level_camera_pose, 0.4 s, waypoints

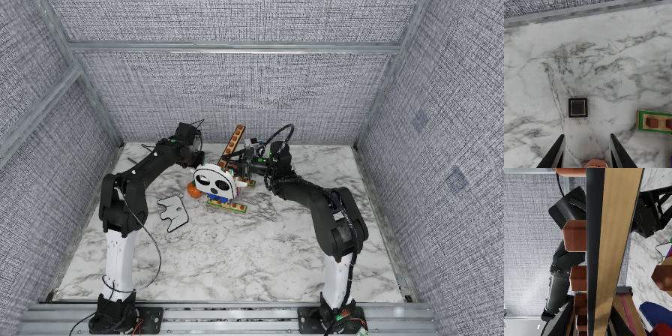R -81 620 547, -98 -1 19, -1 100 0, 27. L -221 775 677, 10 85 52, 98 0 -19, 41. Camera 869, 0 77 64, 100 -1 0
R480655387402499519499600500027 L445694419510585552598500481041

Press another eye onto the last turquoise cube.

R480655387402500519500600500000 L441699420507587550599501485042
